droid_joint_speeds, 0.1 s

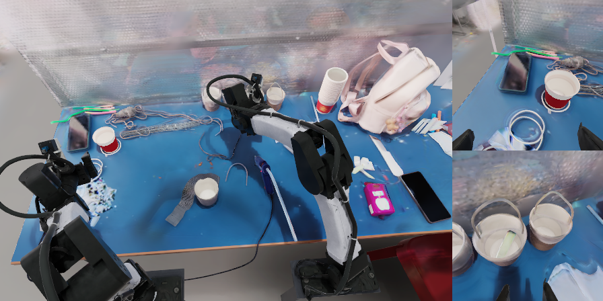R joints 28 128 97 -15 45 30, 549 -105 111, 76 -40 -51, -41 -91 9, 25. L joints 40 78 32 21 23 9, 339 461 154, 90 25 -37, 27 -96 1, 88. Camera -95 36 828, 54 -2 -84, -7 -100 -1

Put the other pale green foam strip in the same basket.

[-0.22, -0.24, 0.00, -0.77, -0.32, 0.30, 0.63, 0.00, 0.00, 0.00, 0.00, 0.00, 0.00, 0.05]
